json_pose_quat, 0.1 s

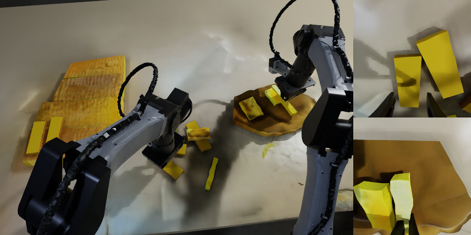R 463 -386 57, -2 0 -100, 26 -97 0, 8. L 307 21 40, 0 -1 -100, 70 -71 1, 45. Camera 23 22 707, 53 -6 -84, -12 -99 0
{"right": {"position": [0.463, -0.386, 0.057], "rotation": [0.000, -0.991, -0.131, 0.009], "gripper": 0.008}, "left": {"position": [0.307, 0.021, 0.040], "rotation": [0.005, 0.924, 0.381, -0.002], "gripper": 0.045}}

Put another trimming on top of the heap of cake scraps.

{"right": {"position": [0.465, -0.390, 0.064], "rotation": [-0.003, -0.991, -0.131, -0.006], "gripper": 0.007}, "left": {"position": [0.305, 0.022, 0.037], "rotation": [-0.002, 0.923, 0.385, -0.005]}}
